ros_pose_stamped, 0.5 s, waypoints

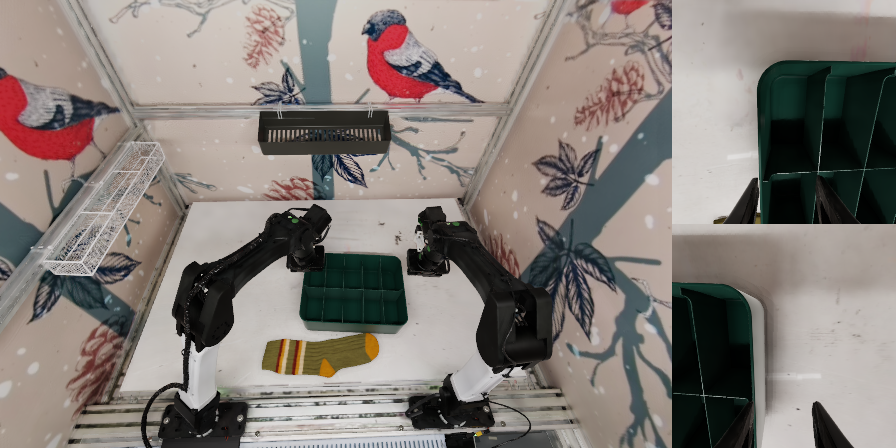R 335 -264 130, 20 8 -98, -5 -99 -9, 41. L 356 50 130, 20 -9 -98, -5 -100 8, 41. Camera -125 0 881, 66 -3 -75, -3 -100 1
right_pose: {position: {x: 0.3352, y: -0.2643, z: 0.1299}, orientation: {x: -0.994, y: 0.032, z: -0.097, w: 0.041}}
right_gripper: {position: 0.0412}
left_pose: {position: {x: 0.3563, y: 0.0503, z: 0.1300}, orientation: {x: 0.994, y: -0.022, z: 0.099, w: 0.044}}
left_gripper: {position: 0.0410}

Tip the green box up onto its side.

right_pose: {position: {x: 0.3442, y: -0.2446, z: 0.1242}, orientation: {x: -0.994, y: 0.033, z: -0.096, w: 0.040}}
right_gripper: {position: 0.0404}
left_pose: {position: {x: 0.3633, y: 0.0641, z: 0.1251}, orientation: {x: 0.993, y: -0.023, z: 0.107, w: 0.044}}
left_gripper: {position: 0.0397}
